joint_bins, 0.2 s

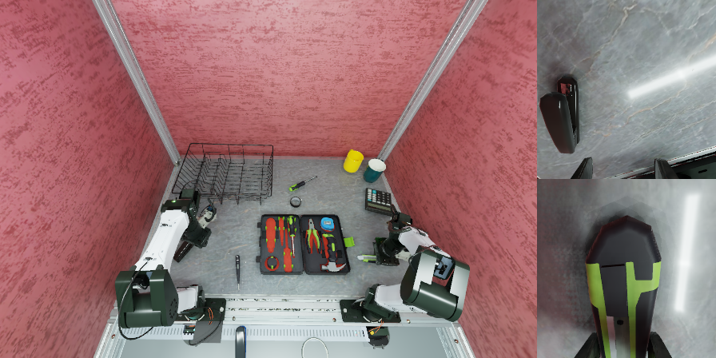R joints -25 80 39 -48 0 70, 182 -389 18, 0 0 -100, -100 9 0, 34. L joints 3 74 57 -71 1 28, 207 313 115, 1 0 -100, -42 -91 -1, 43. Camera -113 58 898, 62 0 -78, 1 -100 1

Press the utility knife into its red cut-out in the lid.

128 126 129 125 128 128 0 128 128 128 128 128 128 111
